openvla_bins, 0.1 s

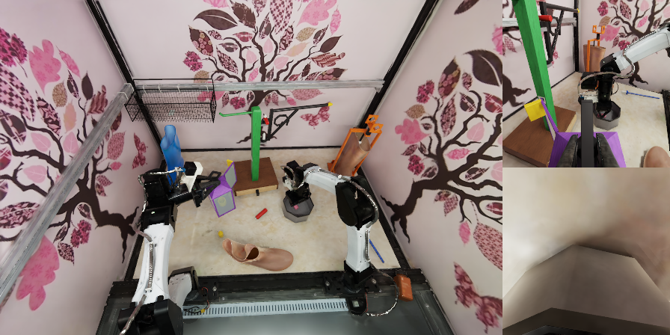R 216 174 989, 0 65 76, 90 -34 28, 34. L -121 47 686, 86 -32 39, 50 65 -57, 18. Camera 911, 0 -64 -77

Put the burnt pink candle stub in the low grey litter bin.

128 128 127 128 128 128 95 128 128 128 127 128 128 0
